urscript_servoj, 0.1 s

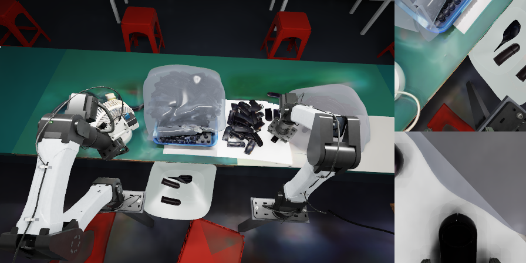R joints -2 100 55 -36 8 36, 319 -346 17, 16 -14 -98, -63 -78 1, 46. L joints 1 49 62 -87 18 47, 137 260 212, 26 -31 -91, -75 -66 0, 41. Camera -154 9 842, 50 1 -87, 5 -100 2
servoj([-0.0416, 1.7456, 0.9596, -0.6225, 0.1324, 0.6265]) # right
rq_move(127) # right
servoj([0.0145, 0.8511, 1.0741, -1.5168, 0.3139, 0.8259]) # left
rq_move(143) # left

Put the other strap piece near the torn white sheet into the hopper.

servoj([-0.0405, 1.7516, 0.9634, -0.6249, 0.1232, 0.6232]) # right
rq_move(125) # right
rq_move(141) # left
